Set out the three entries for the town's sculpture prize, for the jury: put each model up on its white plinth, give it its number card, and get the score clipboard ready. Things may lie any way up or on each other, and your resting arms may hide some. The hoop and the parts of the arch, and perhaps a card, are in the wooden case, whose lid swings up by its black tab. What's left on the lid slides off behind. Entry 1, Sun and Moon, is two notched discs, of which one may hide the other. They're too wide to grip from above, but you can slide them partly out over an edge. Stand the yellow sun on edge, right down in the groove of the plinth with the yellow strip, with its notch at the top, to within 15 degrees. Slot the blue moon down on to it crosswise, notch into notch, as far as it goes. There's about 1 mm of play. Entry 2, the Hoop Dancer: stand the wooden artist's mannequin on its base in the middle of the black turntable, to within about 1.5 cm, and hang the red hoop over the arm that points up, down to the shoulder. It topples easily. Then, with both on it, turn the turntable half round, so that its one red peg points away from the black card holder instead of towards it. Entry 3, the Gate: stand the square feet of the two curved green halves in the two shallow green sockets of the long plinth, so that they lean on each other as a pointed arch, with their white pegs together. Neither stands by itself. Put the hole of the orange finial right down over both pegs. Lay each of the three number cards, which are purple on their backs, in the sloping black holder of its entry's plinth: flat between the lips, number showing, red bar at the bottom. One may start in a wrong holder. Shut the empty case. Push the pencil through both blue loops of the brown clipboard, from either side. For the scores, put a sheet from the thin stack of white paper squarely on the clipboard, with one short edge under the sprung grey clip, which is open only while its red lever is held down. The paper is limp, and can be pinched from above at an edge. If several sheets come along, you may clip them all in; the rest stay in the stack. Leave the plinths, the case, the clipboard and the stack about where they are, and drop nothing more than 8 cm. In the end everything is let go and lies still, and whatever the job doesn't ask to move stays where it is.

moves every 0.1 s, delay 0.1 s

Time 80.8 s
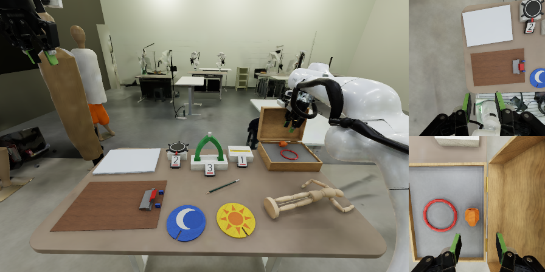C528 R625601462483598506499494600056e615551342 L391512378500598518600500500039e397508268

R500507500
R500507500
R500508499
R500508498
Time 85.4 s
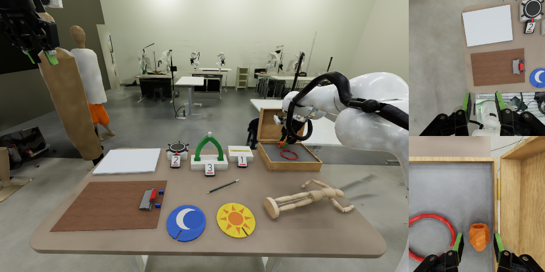C528 R621622459483597518502482598049e609536332 L391512378500598518600500500039e397508268

R499507503
R499506502
R499503502501500500460
R499502502501500500460
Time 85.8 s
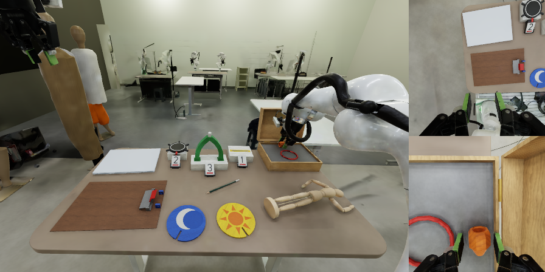C528 R621625460483597518502482598047e609537333 L391512378500598518600500500039e397508268

R500501501500500500460
R500500500500500500462
R500500500500500500464
R500500501500500500464
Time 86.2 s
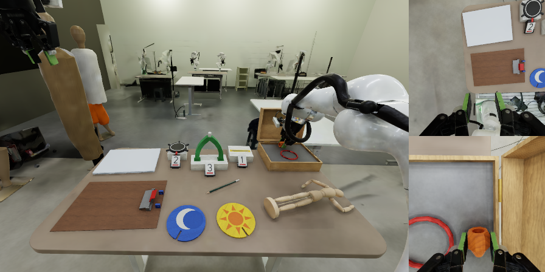C528 R621625460483597518502482598036e609537333 L391512378500598518600500500039e397508268

R500500501500500500464
hold
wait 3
R502488494
R504477488
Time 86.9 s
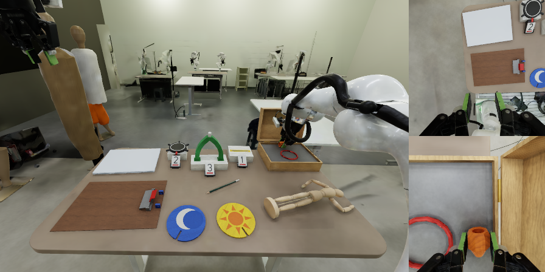C528 R621625460483597518502482598036e609536332 L391512378500598518600500500039e397508268

R500469474
R496473466
R483469470503498495490
R474461480507496491490
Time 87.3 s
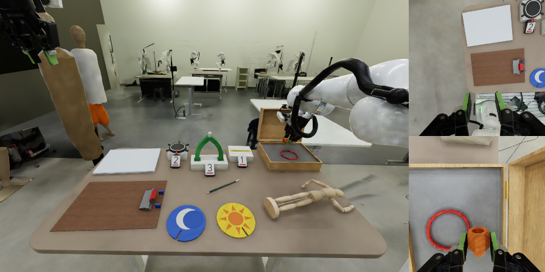C528 R620611449484597519500481598036e608526320 L391512378500598518600500500039e397508268

R458455486511494487490
R455457488512493485490
R450463489513493482490
R447467489513492481490
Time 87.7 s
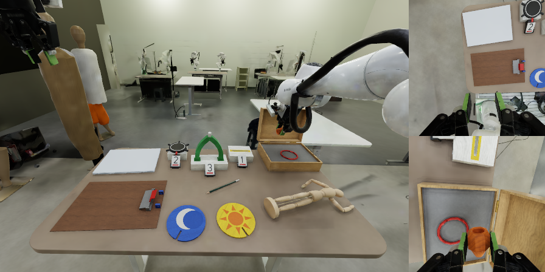C528 R603594446499595533486468594036e603517306 L391512378500598518600500500039e397508268

R443473489513492479490
R444475489513492478490
R442478490512493476490
R441479490512494475490
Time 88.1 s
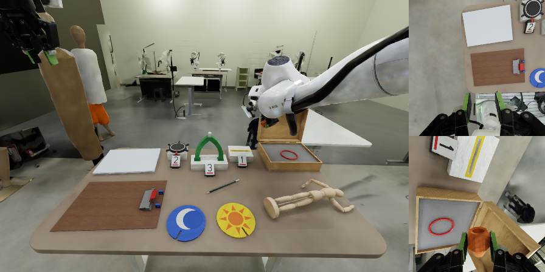C528 R575581441524581553459459581036e598513296 L391512378500598518600500500038e397508268

R440482489511495474490
R439484491510495474490
R438489492508496473490
R437491492508497472490
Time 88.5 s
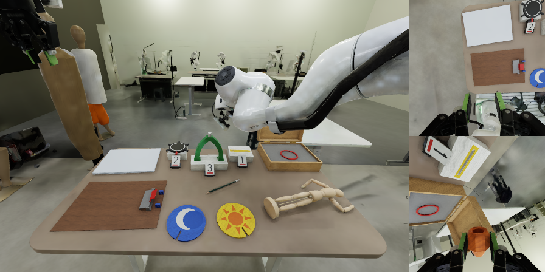C528 R550574436546559566437469571036e587516298 L391512378500598518600500500038e397508268

R436497491508499471490
R437501491507499471490
R444512493505500475490
R451519495504501478490
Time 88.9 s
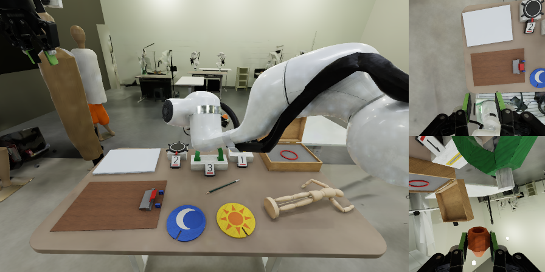C528 R526575432561533572427487568036e571525304 L391512378500598518600500500038e397508268

R467518497503502484490
R476515498502501489490
R490505500500500496490
R499498501
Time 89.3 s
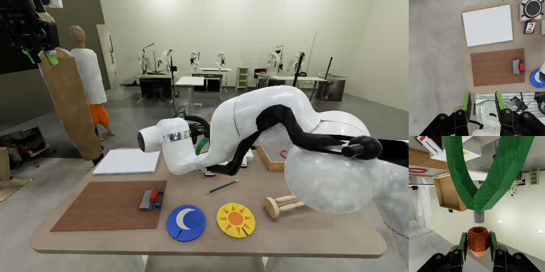C528 R513583430567517572427500568036e556539309 L391512378500598518600500500038e397508268

R502497500
hold
R500502499
hold
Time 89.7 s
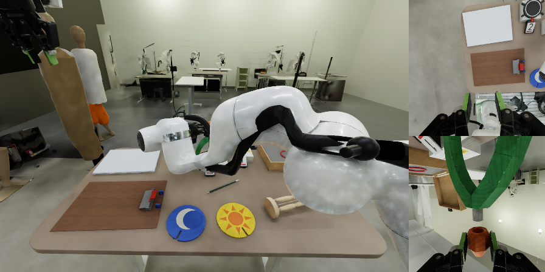C528 R513582431567517572427500568036e556539309 L391512378500598518600500500038e397508268

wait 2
R499503499
R499506499499501501490
R499505499
R499505500
R499506500499501501490
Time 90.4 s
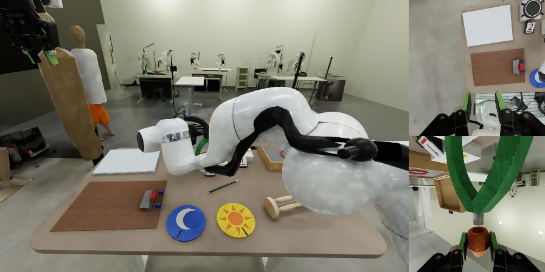C528 R512584430567518572427500569036e556539309 L391512378500598518600500500038e397508268

R500506500
R499505501
R500506501
R500506500
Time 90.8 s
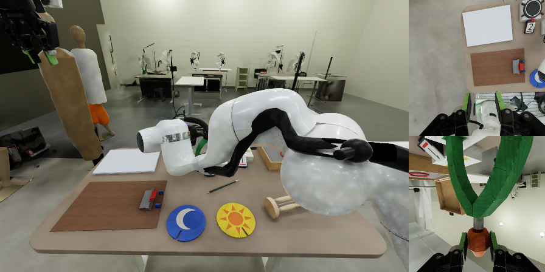C528 R512586430568520571428500569036e555540309 L391512378500598518600500500038e397508268

R500506500
R500506501
R500506501
R500506501
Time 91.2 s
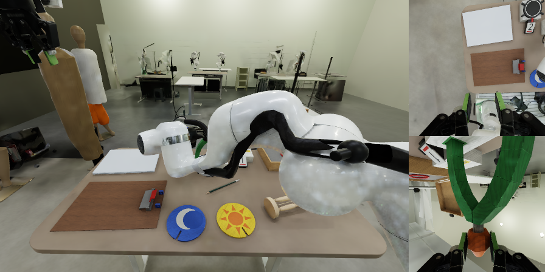C528 R513588430568520571428500569036e555541310 L391512378500598518600500500038e397508268

R499506500
R499505500
R499507500
R500507500
